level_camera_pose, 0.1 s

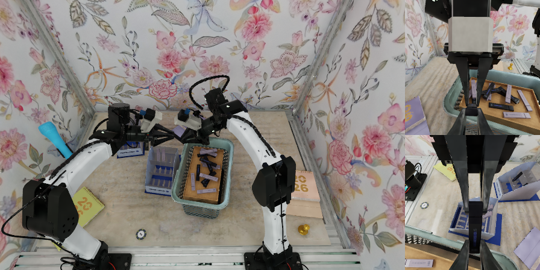R -74 623 486, -83 56 -7, -8 1 100, 13. L -119 594 482, 98 19 9, 10 -2 -100, 12. Camera 884, -1 78 63, 100 1 0
R482656371417556493492501600013 L470648371598519509510498400012

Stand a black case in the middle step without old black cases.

R481656371417556492491501600034 L470648371598519509510499400007
